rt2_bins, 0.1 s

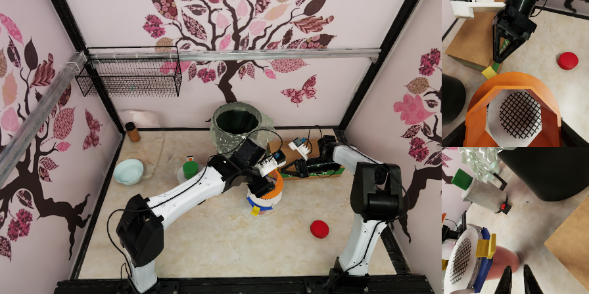R 394 -191 135, 12 89 -44, 64 -41 -65, 11. L 303 -93 223, 33 -61 -72, -92 -38 -10, 80. Camera -132 62 905, 65 0 -76, -2 -100 -1

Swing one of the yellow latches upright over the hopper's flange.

0 128 128 128 128 128 128 226 128 128 128 128 128 128 149
